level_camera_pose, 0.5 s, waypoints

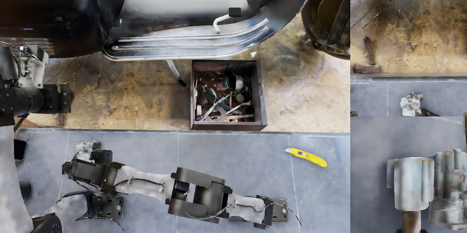R -272 859 120, -43 80 42, 6 -44 90, 15. L -314 578 240, 1 89 46, 100 1 -3, 92. Camera 885, 0 95 30, 100 0 0
R432715280457580542506456590015 L422645310501589546600501497092

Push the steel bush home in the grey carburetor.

R431715280457580542506456590009
